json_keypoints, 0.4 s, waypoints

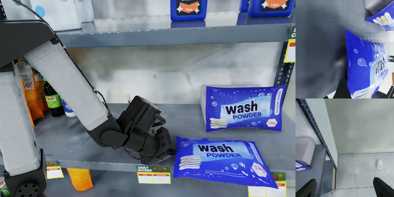R 271 -597 318, 84 -2 -54, -3 -100 -1, 92. L 209 6 32, 46 -60 -66, -2 -75 67, 0. Camera -242 -2 440, 88 14 -45, 13 -99 -6
{"right": {"points": [169.7, -594.9, 382.7, 272.1, -540.8, 318.3, 269.3, -653.0, 317.4]}, "left": {"points": [154.2, 78.2, 110.9, 208.7, -1.2, 38.5, 209.0, 13.7, 25.2]}}

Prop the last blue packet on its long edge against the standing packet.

{"right": {"points": [169.7, -594.8, 382.6, 272.1, -540.8, 318.4, 269.3, -653.0, 317.5]}, "left": {"points": [135.9, 40.6, 104.7, 185.8, -41.0, 31.5, 184.9, -26.6, 17.6]}}
